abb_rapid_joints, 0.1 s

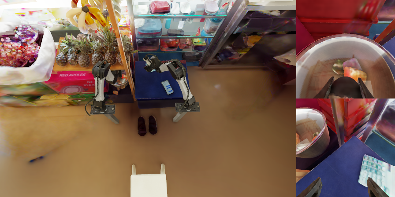R joints 34 137 79 17 -10 -9, 455 -23 246, 51 56 -65, 74 -67 -1, 70. L joints -16 133 43 50 -8 -10, 431 269 193, 76 -8 -64, -6 -100 5, 40. Camera -338 -14 1498, 33 -1 -94, -3 -100 0
T_ROB_R: MoveAbsJ [34.2,136.9,78.6,16.6,-10.2,-8.8], vmax, fine, tool0;
T_ROB_R: g_MoveTo 70.0;
T_ROB_L: MoveAbsJ [-15.8,133.1,42.8,49.9,-7.7,-10.5], vmax, fine, tool0;
T_ROB_L: g_MoveTo 40.0;

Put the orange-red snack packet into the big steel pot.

T_ROB_R: MoveAbsJ [34.2,137.1,78.6,16.6,-10.1,-8.7], vmax, fine, tool0;
T_ROB_R: g_MoveTo 70.4;
T_ROB_L: MoveAbsJ [-16.2,132.5,43.5,50.3,-12.6,-9.9], vmax, fine, tool0;
T_ROB_L: g_MoveTo 0.0;
